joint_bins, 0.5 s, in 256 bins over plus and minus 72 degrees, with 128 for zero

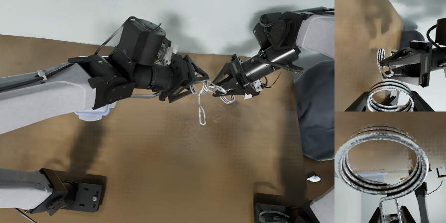R joints 14 115 86 -66 -51 90, 317 -90 121, -24 75 -62, -97 -24 9, 26. L joints -40 92 60 -5 26 -70, 301 -30 173, 28 -78 -55, 15 -54 83, 56. Camera 52 -1 565, 39 9 -92, 10 -99 -5

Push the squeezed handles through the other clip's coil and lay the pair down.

130 127 129 128 128 130 0 128 128 128 129 128 128 44
